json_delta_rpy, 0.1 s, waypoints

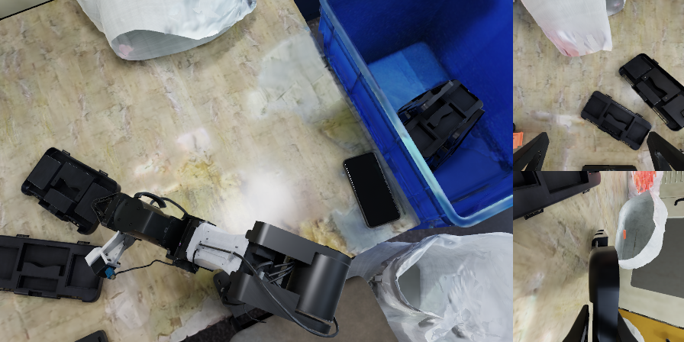R 246 16 101, 66 63 -41, 33 25 91, 21. L 268 261 309, 46 0 -89, 1 -100 0, 95. Camera -5 -204 858, 24 -11 -96, -42 -91 0

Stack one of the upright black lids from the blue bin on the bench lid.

{"right": {"position": {"x": -1.5, "y": 21.9, "z": 34.0}, "rotation": {"roll": 5.3, "pitch": -7.3, "yaw": 2.3}, "grip": 0.00}}
